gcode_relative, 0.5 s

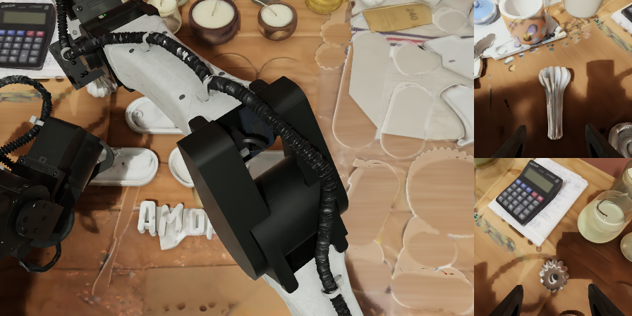R 493 165 103, 53 45 -72, 64 -77 -1, 65. L 264 250 74, 39 63 -68, 85 -52 0, 59. Camera 43 -66 625, 46 1 -89, 1 -100 0

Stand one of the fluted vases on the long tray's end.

T1 G91 G1 X3.9 Y3.3 Z-11.0 A0.1 B-0.1 C0.0 S63.3
T2 G91 G1 X0.0 Y0.0 Z0.0 A0.0 B0.0 C0.0 S57.9
